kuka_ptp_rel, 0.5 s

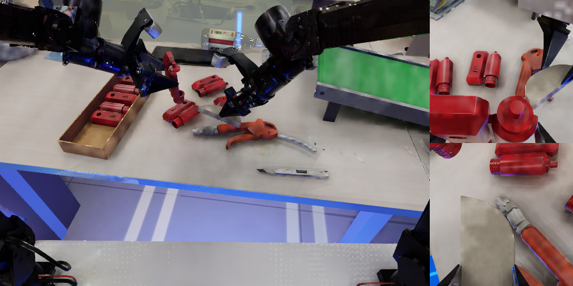R joints 29 100 71 -32 -27 -15, 317 -27 97, 11 61 -78, 80 -52 -29, 39. L joints -11 90 61 -17 44 38, 366 101 161, 33 -78 -53, -92 -39 0, 67. Camera -143 -15 491, 69 3 -73, 2 -100 -2

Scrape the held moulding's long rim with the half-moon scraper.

R: PTP_REL {A1 11.59, A2 -0.77, A3 -16.16, A4 17.34, A5 8.90, A6 -8.42}
R: GRIP(0.0)
L: GRIP(26.9)
